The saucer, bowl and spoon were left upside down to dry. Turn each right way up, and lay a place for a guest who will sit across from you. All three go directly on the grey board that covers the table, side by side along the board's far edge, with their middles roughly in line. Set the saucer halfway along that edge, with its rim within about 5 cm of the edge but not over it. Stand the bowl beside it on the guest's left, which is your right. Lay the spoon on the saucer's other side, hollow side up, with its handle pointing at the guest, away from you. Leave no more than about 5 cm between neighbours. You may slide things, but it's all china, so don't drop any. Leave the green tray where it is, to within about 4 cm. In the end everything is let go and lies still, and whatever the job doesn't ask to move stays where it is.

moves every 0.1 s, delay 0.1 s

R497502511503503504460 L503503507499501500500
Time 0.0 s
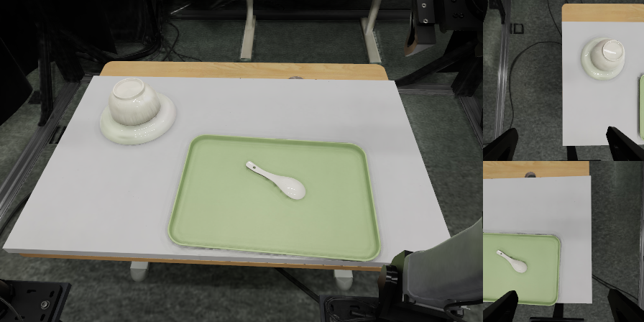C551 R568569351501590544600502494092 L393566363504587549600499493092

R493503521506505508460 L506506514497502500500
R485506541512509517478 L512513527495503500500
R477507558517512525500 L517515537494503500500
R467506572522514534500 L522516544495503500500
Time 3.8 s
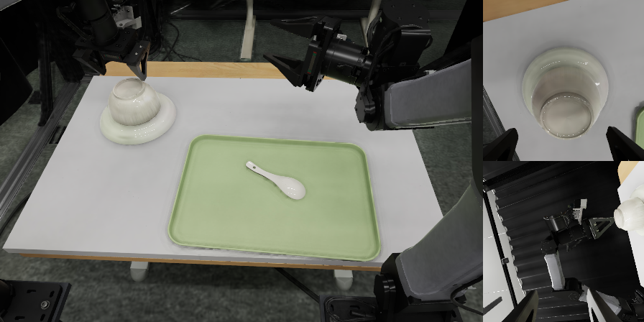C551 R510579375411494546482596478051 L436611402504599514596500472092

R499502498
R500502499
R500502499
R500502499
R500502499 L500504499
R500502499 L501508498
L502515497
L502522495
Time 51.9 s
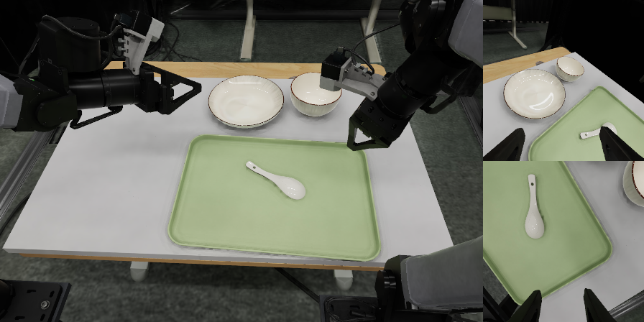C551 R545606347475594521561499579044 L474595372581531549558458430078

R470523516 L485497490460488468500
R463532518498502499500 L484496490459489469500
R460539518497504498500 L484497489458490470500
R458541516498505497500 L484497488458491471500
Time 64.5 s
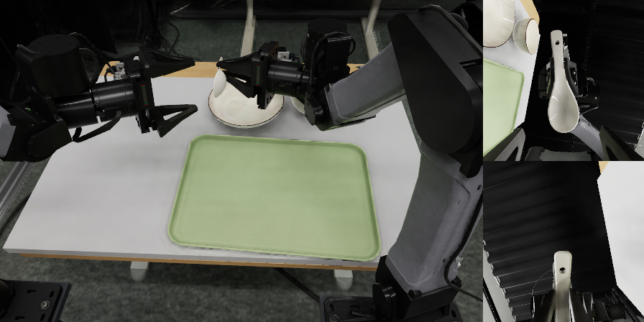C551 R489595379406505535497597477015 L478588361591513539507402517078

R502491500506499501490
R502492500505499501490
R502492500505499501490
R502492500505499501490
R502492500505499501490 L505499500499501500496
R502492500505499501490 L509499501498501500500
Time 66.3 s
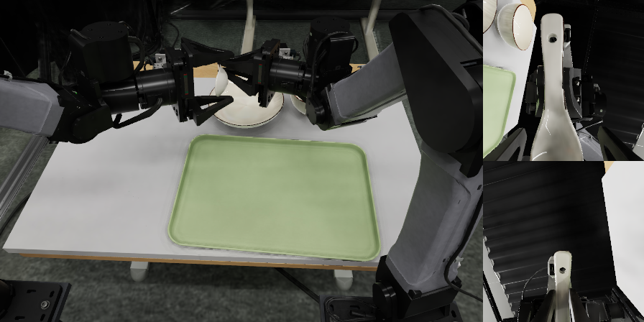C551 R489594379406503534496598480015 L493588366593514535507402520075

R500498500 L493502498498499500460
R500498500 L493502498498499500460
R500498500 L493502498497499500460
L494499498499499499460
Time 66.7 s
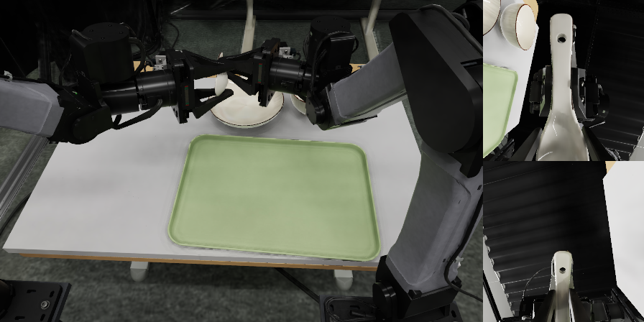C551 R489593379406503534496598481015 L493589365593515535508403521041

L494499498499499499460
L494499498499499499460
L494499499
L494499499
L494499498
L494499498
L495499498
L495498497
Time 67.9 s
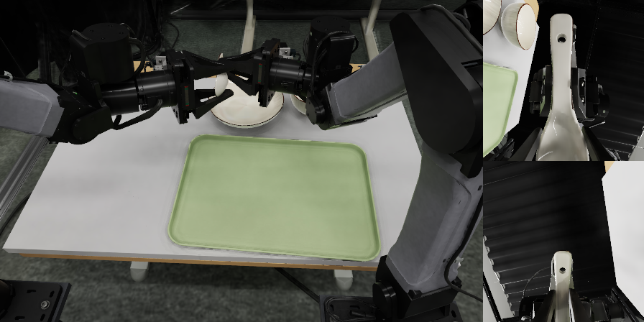C551 R489594379406503534497598481015 L493589365593515535508403521041

L495498498
L495498498
L494498498
L495498498
L495498498
R500498501 L495498498
L495498498
R500498501 L495498498
R500498501 L495498498
R500498501 L495498498
R500498501 L495498498
R500498501 L495498498
R500498501 L496497498
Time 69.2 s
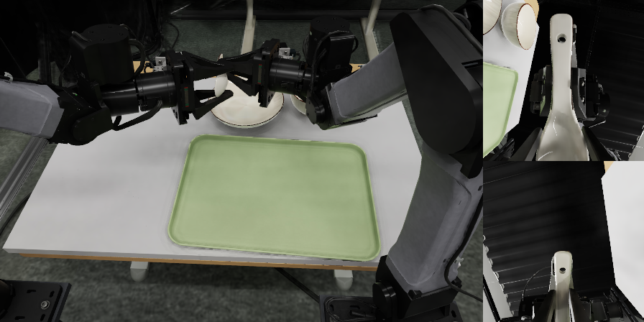C551 R489594379406504534497598481015 L493589365593515535508403521041

R501498502 L496497498
R502498502 L497497499
R502498503 L498497499
R502498503 L498498499
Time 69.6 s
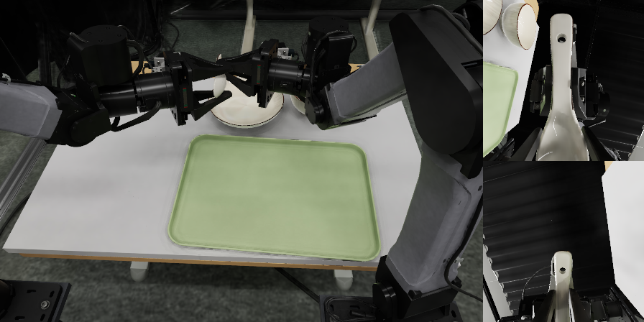C551 R488594379406503533497598481015 L493589365593515535508403521041

R502498503501501501540 L498498500
R503498503500501501540 L498498500
R502498503500501501540 L498498500
R501498502499501501539
R500498501499501501532
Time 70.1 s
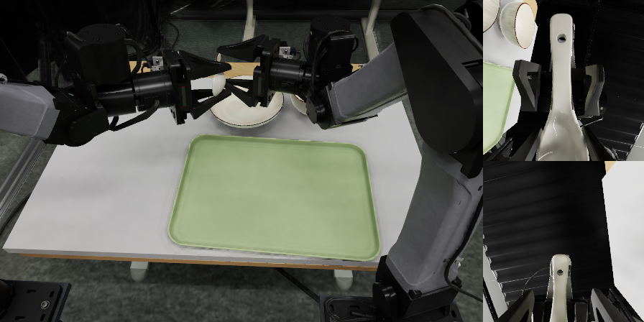C551 R489594379406503534498599483078 L492588364593514535506403521041

R500498501498501502514 L499502501
L499502501
L499502501
hold
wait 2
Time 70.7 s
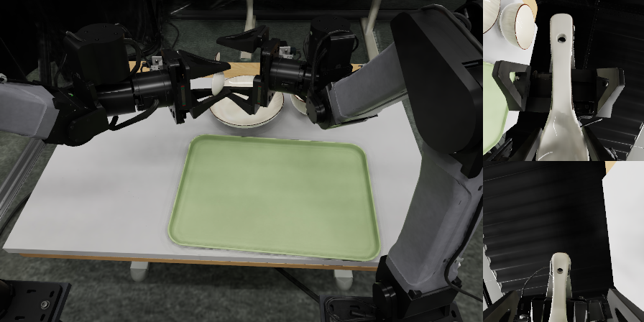C551 R489594379406503534497599483091 L492588365593514535506403522041

R506499499
R512500496
R524500496500502499500 L493501498
R533500493500502498500 L485500496
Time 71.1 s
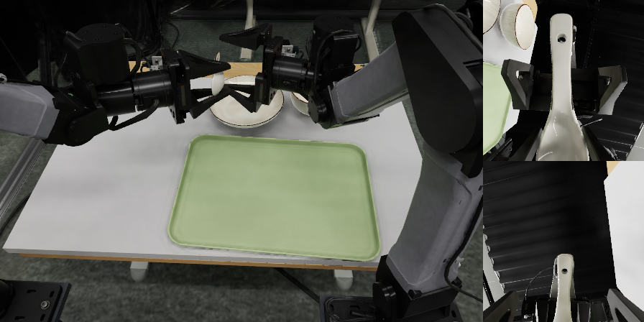C551 R492592380407502536496598483091 L492588365592514535506403522041

R540498501503506492500 L478500501500499504490
R542500510504509487500 L476500505501499507490
R545501523506515479500 L482507518502498516490
R547499534507519472500 L488516528502497524490
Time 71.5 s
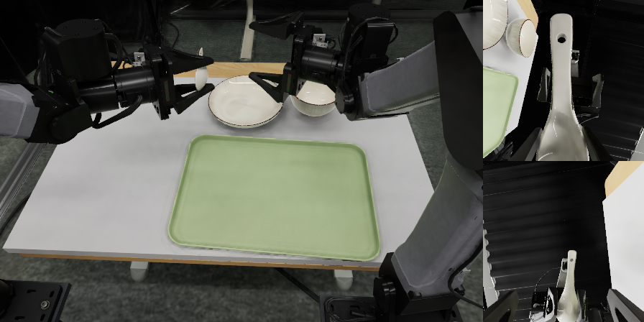C551 R507588384412506547502599490091 L483587368590517541509403521041

R553497534507521465500 L497523541502496533490
R558501529505522460500 L502529550503496540490
R563507513501519455500 L499547551501496547490
R565512500497516452500 L491563546498497552490
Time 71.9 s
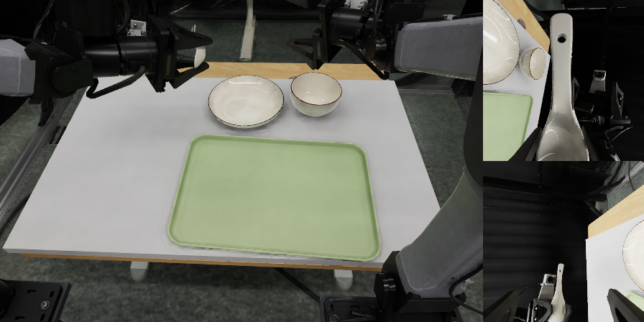C551 R524579396431524568532595500091 L485585383580537547534407514041

R566513481492512450500 L481569536496500554490
R565511467489508449500 L475567529495503555490
R562510450484503449500 L469564520494507555490
R560508438481499450500 L464563513493510554490
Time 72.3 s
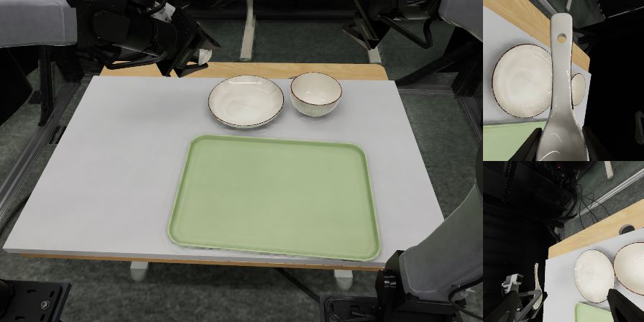C551 R545574393458550576570571491091 L483597395556567548571431513041

R554508424477494452500 L459562505491513553490
R550508414473490453500 L455560500488515553490
R541508410471488458500 L457559496487516549490
R535507408470486463500 L459557492487516544490
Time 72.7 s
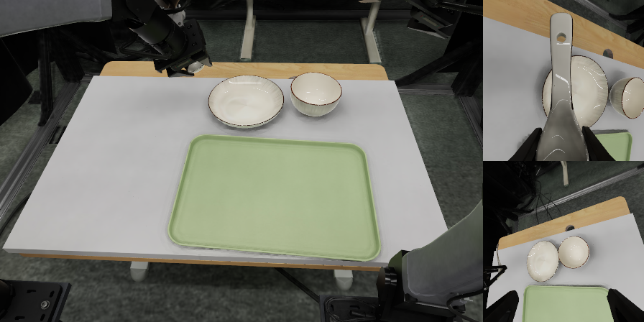C551 R561568374485573566594532486091 L476609401528587542595468504041

R525509418472487471500 L464559487487513536490
R519509430475488477500 L471558488489511529490
R510511450481491485500 L481554491491507520490
R505512466485494491500 L488553492493505514490
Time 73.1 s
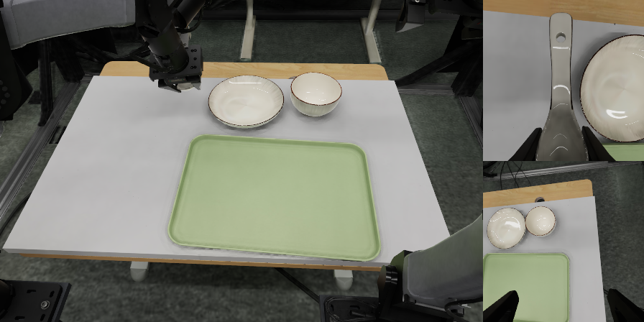C551 R567566357499585552599506491091 L470621400509593535600492495041

R502510478489496495500 L491551491494503511490
R501508484492497498500 L495550493495502509490
R500506487493498498500 L498544496496501507490
R500506488494498499500 L498539497496501506490
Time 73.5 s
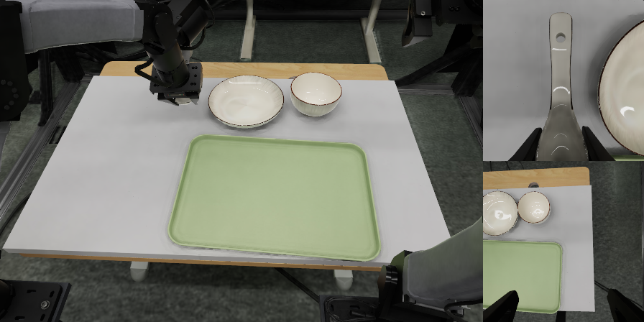C551 R568567354501588548600503493091 L468630399506594532600496494041

R500505488494499499500 L498535496496501506490
R499505489494499499500 L497533495496501506490
R499505489494499499500 L496530494496501507490
R499505489494499499500 L496528493495501507490
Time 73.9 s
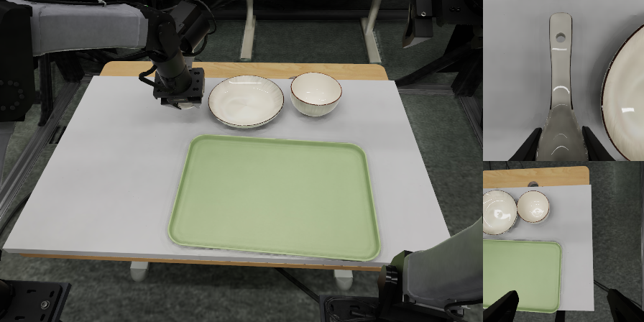C551 R568567354501588548600502493091 L469632399506594533600495494041

R499505489494499500500 L495527493495501507490
R499505489494499500500 L496526492495501507490
R499505489494498500500 L496525492495501507490
R499505490494499500500 L495525492495501507490
R499505490494499499500 L496525492495501507490
R499506490494499499500 L496525492495501507490
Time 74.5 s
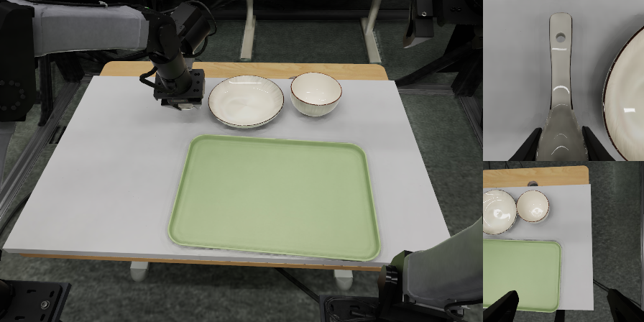C551 R568567354501588548600502493091 L469633400506594533600496494041

R499506490494499500500 L495525492495501507490
R499506490494499500500 L496525492495501507490
R499506490494499500500 L496525492495501507490
R499506490494499500500 L496525492495501507490
R499506490494499500500 L496525492495501507490
R499506490494499500500 L496525492495501506490
R499505491495499500500 L497522492495501506490
R500504494496499500500 L498513493497501504490
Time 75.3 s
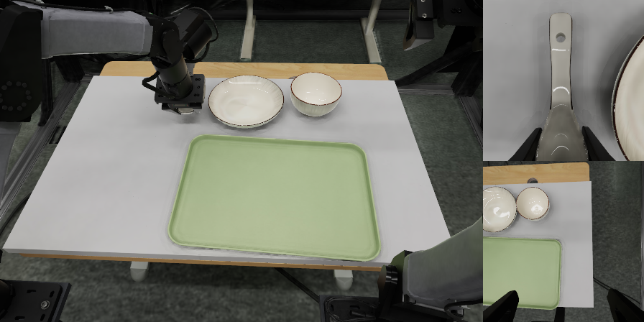C551 R568568352501589545600502494091 L468638399503595531600499494041

R500503497 L498506495498501503490
R501502498 L498504495498501503490
R501503499 L498504495498501502490
R501503500 L498504495498501502490
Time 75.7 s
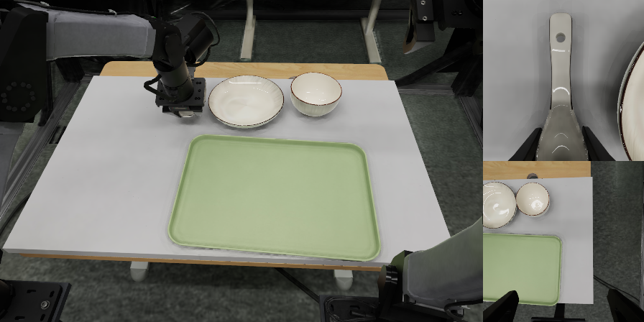C551 R567568351500590544600502494091 L468638399502595531600499494041

R501502500 L498504495498501502490
R501502500 L498504495498501502490
R501502500 L498504495498501502490
R501502500 L498504495498501502490
R501502500 L498504495498501502490
R501502500 L498505495498501502490
R500502501 L498505496
R500502501 L498505496
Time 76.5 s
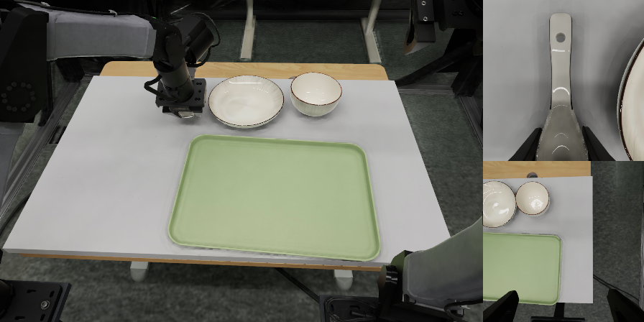C551 R568568351500590544600502494091 L468638399502595531600500493041

L498506497
L498507497
L498507497
L498507497
L499505498
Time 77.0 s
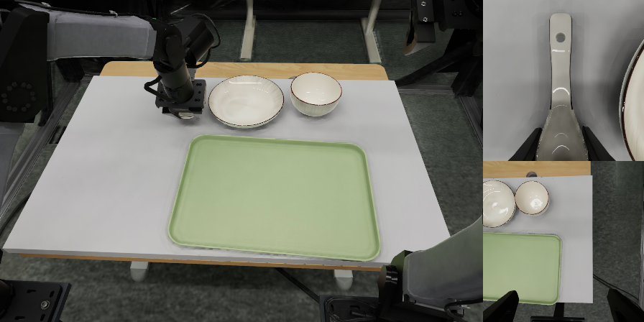C551 R568568351501590544600502494091 L468639398502595530600500493041

L499504498499500501514
L499503499499500501514
L499501498499500501513
L499499498
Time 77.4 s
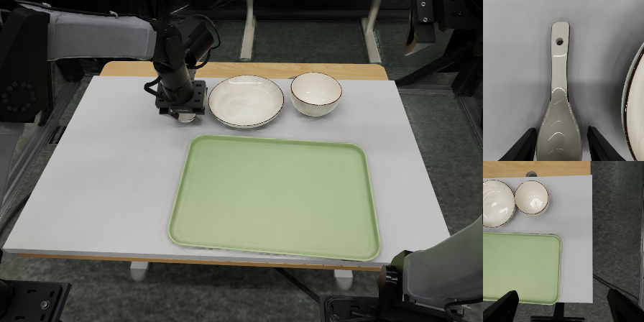C551 R568569351501590543600502494091 L468639398502595530600500493054

L499492497
L498484497
L498469495
L497454495
